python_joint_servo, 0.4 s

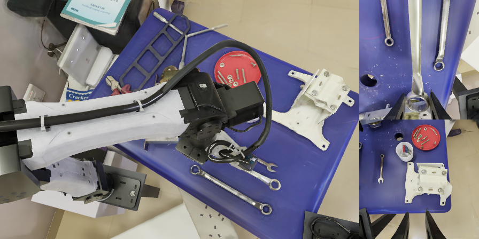R joints -5 79 75 -77 -34 -72, 258 -234 211, 19 56 -81, 94 -33 -1, 20. L joints -58 93 69 -67 3 50, 141 69 93, -5 -2 -100, -95 31 4, 31. Camera 24 35 663, 28 17 -95, 22 -97 -10
right.servo_j([-0.080, 1.372, 1.314, -1.341, -0.599, -1.250])
right.gripper.move(0.020)
left.servo_j([-1.017, 1.619, 1.200, -1.168, 0.056, 0.870])
left.gripper.move(0.031)

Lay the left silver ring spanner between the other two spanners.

right.servo_j([-0.076, 1.367, 1.303, -1.336, -0.596, -1.244])
left.servo_j([-1.051, 1.682, 1.129, -1.023, 0.072, 0.872])
left.gripper.move(0.025)
